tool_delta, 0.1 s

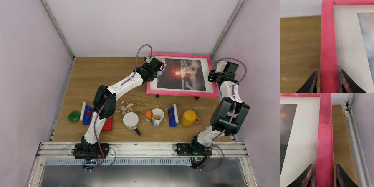R 470 777 612, 6 63 78, 100 -1 -7, 21. L 59 777 645, 5 63 78, 100 -1 -6, 21. Camera 950, 0 86 51, 100 0 0

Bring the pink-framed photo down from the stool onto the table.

R496498498501497501490 L497498497501497501490
